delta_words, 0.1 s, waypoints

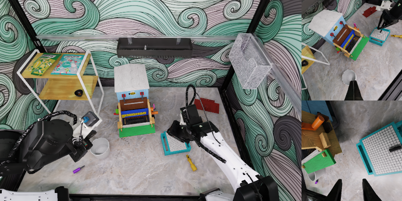R 96 718 409, -40 81 42, 82 52 -23, 32. L -192 498 281, 41 62 67, 66 31 -69, 0. Camera 885, 0 76 65, 100 0 0

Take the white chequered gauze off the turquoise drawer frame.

R right 13 down 16 away 1 tipnear 9 cw 12 tipright 3 close 1 L right 4 down 4 away 3 ccw 1 tipleft 1
